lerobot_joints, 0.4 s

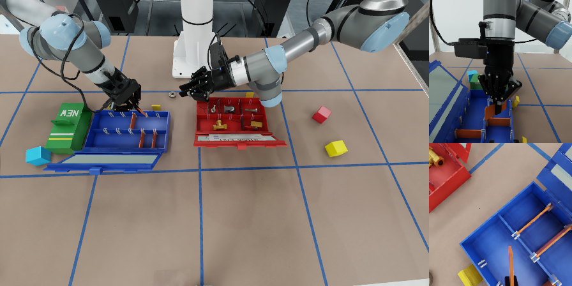R joints 36 -76 112 -72 119 21, 389 -232 124, 1 23 -97, 74 -65 -14, 3. L joints -29 -127 -80 -177 -116 -9, 381 -49 217, -1 -91 -42, -100 1 0, 24. Camera 803 7 704, -41 7 -91, 5 100 5
{"right_j1.pos": 36.1, "right_j2.pos": -76.5, "right_j3.pos": 111.6, "right_j4.pos": -72.1, "right_j5.pos": 118.5, "right_j6.pos": 21.3, "right_grip.pos": 4, "left_j1.pos": -29.2, "left_j2.pos": -127.0, "left_j3.pos": -80.3, "left_j4.pos": -176.7, "left_j5.pos": -116.3, "left_j6.pos": -9.5, "left_grip.pos": 28}

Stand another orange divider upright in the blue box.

{"right_j1.pos": 37.8, "right_j2.pos": -84.6, "right_j3.pos": 111.4, "right_j4.pos": -75.0, "right_j5.pos": 116.0, "right_j6.pos": 52.1, "right_grip.pos": 0, "left_j1.pos": -29.2, "left_j2.pos": -127.0, "left_j3.pos": -80.3, "left_j4.pos": -176.7, "left_j5.pos": -116.3, "left_j6.pos": -9.5, "left_grip.pos": 27}
